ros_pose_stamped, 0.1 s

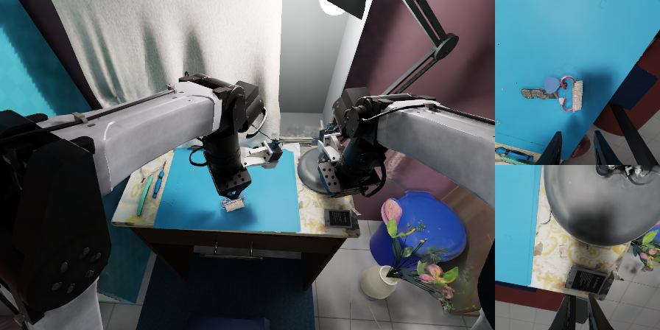R 359 -166 80, 8 4 -100, 27 -96 -1, 19. L 348 64 93, 0 -1 -100, -89 -45 0, 34. Camera 62 -7 570, 59 7 -80, 7 -100 -3
right_pose: {position: {x: 0.3591, y: -0.1663, z: 0.0795}, orientation: {x: -0.990, y: -0.136, z: -0.041, w: 0.012}}
right_gripper: {position: 0.0194}
left_pose: {position: {x: 0.3483, y: 0.0642, z: 0.0933}, orientation: {x: 0.851, y: -0.525, z: 0.001, w: 0.002}}
left_gripper: {position: 0.0336}

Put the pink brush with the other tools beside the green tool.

right_pose: {position: {x: 0.3365, y: -0.1883, z: 0.1079}, orientation: {x: -0.989, y: -0.145, z: 0.000, w: -0.003}}
left_pose: {position: {x: 0.3497, y: 0.0614, z: 0.0659}, orientation: {x: 0.846, y: -0.533, z: 0.000, w: 0.002}}
left_gripper: {position: 0.0343}
